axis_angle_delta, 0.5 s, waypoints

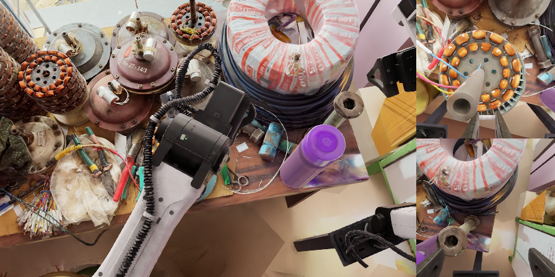R 275 -353 310, 45 -1 -89, 0 -100 1, 94. L 272 51 238, 30 3 -95, 7 -100 -1, 19. Camera 88 86 870, 31 -12 -94, -36 -93 0

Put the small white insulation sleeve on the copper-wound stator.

right position: 0.0 0.0 0.0
left position: 1.1 -0.2 -1.4; rotation: 0.61 0.56 0.56 2.3; gripper: 1.7
